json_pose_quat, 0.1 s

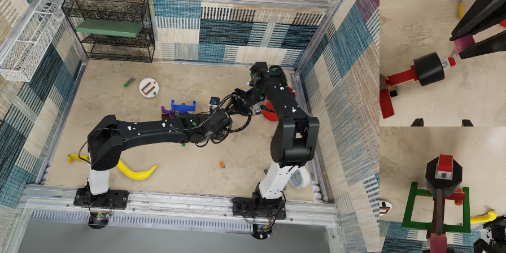R 334 -167 170, -2 59 -81, -99 -12 -7, 11. L 268 -124 157, 57 -37 -73, -27 -93 25, 30. Camera -184 -28 946, 49 1 -87, 6 -100 2
{"right": {"position": [0.334, -0.167, 0.170], "rotation": [0.227, -0.720, 0.621, 0.208], "gripper": 0.011}, "left": {"position": [0.268, -0.124, 0.157], "rotation": [0.166, 0.927, -0.090, 0.325], "gripper": 0.030}}

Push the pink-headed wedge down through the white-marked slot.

{"right": {"position": [0.335, -0.160, 0.166], "rotation": [0.234, -0.686, 0.643, 0.248], "gripper": 0.000}, "left": {"position": [0.269, -0.124, 0.158]}}
